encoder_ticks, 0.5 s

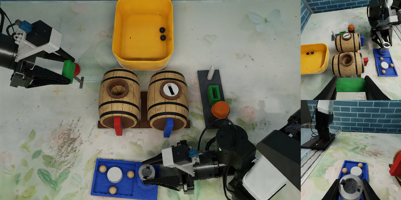R joints 38 115 21 81 -57 -13, 180 10 78, -9 99 -13, 99 10 3, 35. L joints 1 107 94 -81 58 99, 343 170 221, -1 -85 -53, -99 7 -8, 44. Camera 11 4 730, 46 0 -89, 0 -100 0
2478,3352,2285,2967,1397,1897,35,2065,3268,3122,1132,2707,3179,44

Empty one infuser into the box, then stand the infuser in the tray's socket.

2479,3358,2284,2976,1397,1903,52,2065,3268,3122,1132,2707,3179,0
